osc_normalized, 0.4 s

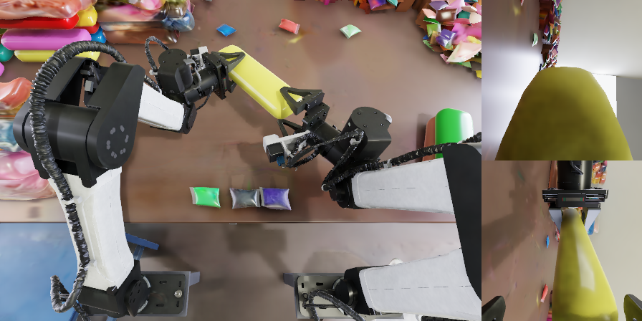R 375 -94 144, 76 63 -13, 11 7 99, 94. L 521 5 140, 62 -78 -2, 9 5 99, 36. Camera 55 -1 549, 42 1 -91, 1 -100 0

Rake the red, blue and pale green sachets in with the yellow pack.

[0.003, 0.002, -0.003, 0.000, 0.006, 0.000, -0.91, 0.000, 0.000, 0.000, 0.000, 0.000, 0.000, 1.00]
